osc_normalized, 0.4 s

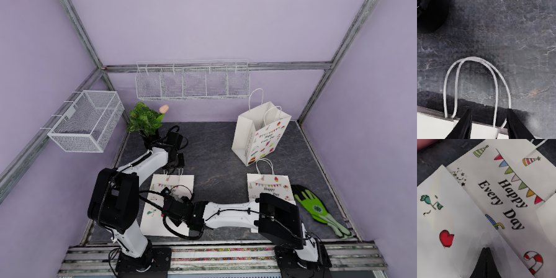R 187 204 41, 44 48 -76, 74 -68 -1, 0. L 384 220 69, 35 5 -94, 16 -99 0, 39. Camera -50 57 793, 64 -1 -77, -2 -100 0

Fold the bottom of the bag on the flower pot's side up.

[-0.012, -0.002, 0.247, -0.026, 0.013, 0.006, 1.00, 0.016, -0.003, 0.181, -0.012, -0.021, 0.003, -0.09]
